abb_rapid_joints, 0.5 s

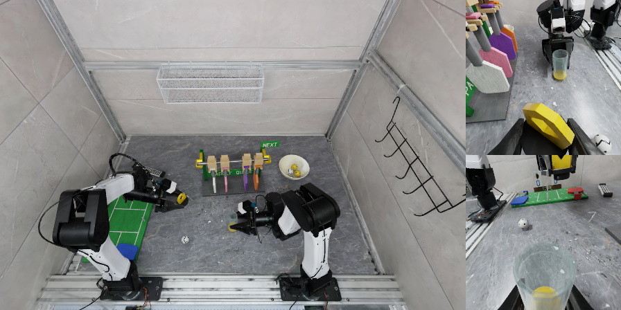R joints 23 113 22 63 -65 -19, 226 -43 49, -2 98 -21, 99 -1 -12, 41. L joints 1 99 56 -54 69 97, 275 155 131, -2 -94 -35, -100 2 -1, 44. Camera -128 -44 890, 64 0 -77, 0 -100 0
T_ROB_R: MoveAbsJ [23.3,113.0,21.5,63.4,-65.1,-18.5], vmax, fine, tool0;
T_ROB_R: g_MoveTo 41.4;
T_ROB_L: MoveAbsJ [1.4,98.9,56.3,-53.9,69.0,97.4], vmax, fine, tool0;
T_ROB_L: g_MoveTo 44.2;

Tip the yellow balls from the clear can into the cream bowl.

T_ROB_R: MoveAbsJ [23.5,123.2,22.2,83.2,-59.2,-15.5], vmax, fine, tool0;
T_ROB_R: g_MoveTo 0.0;
T_ROB_L: g_MoveTo 0.0;
